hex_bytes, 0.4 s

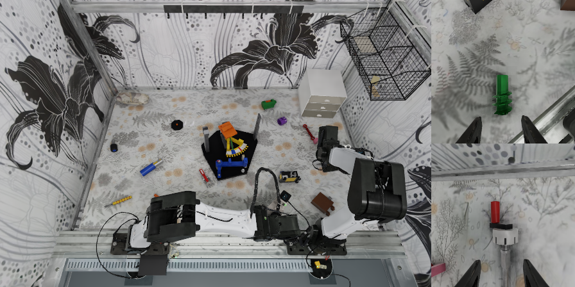R 471 858 434, 55 79 28, 10 27 -96, 46. L 188 854 207, 32 86 40, 78 1 -63, 41. Camera 903, -1 86 52, 100 1 0

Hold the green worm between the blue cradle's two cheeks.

8047F67FA7F47F57F87B58008008008008008008A0
